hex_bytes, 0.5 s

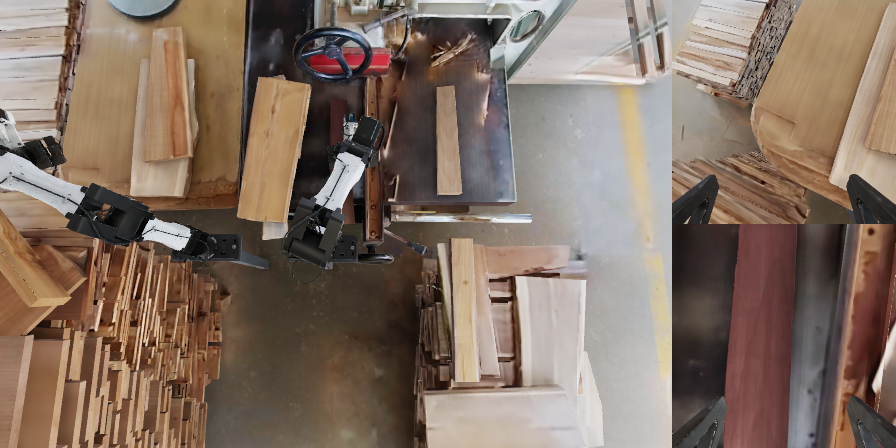R 45 1003 386, -6 92 38, 100 2 9, 90. L -740 827 322, -33 82 47, 91 15 38, 95. Camera 1087, 0 98 17, 100 0 0

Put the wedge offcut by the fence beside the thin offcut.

7DD72082D7F77FD8030C3800800800800800800000
